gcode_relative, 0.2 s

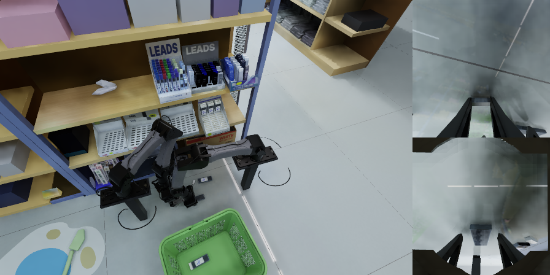R 9 18 18, 2 -32 -95, 100 4 0, 64. L 104 158 15, -9 1 -100, 31 -95 -3, 31. Camera -455 80 1191, 59 -18 -79, -29 -96 0

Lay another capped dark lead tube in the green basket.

T1 G91 G1 X0.1 Y0.1 Z0.4 A0.0 B0.0 C0.0 S64.4
T2 G91 G1 X0.0 Y0.0 Z0.0 A0.1 B-0.1 C-0.3 S0.0
